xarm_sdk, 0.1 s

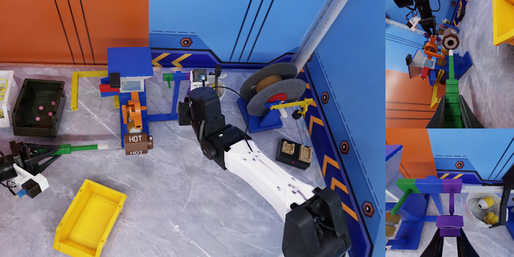R 479 -127 197, 87 8 -48, 9 -100 -1, 20. L 359 234 123, 42 -90 -14, -36 -3 -93, 20. Camera 6 2 847, 50 -16 -85, -9 -99 14
right.set_servo_cartesian([479.2, -126.6, 197.4, -178.7, -61.4, 3.8])
right.set_gripper_position(178)
left.set_servo_cartesian([359.2, 234.4, 123.1, -98.2, -19.3, -152.2])
left.set_gripper_position(180)

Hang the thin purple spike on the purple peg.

right.set_servo_cartesian([478.0, -127.8, 194.6, -179.4, -60.7, 4.3])
right.set_gripper_position(63)
left.set_servo_cartesian([358.9, 234.1, 123.4, -98.2, -19.2, -152.3])
left.set_gripper_position(65)
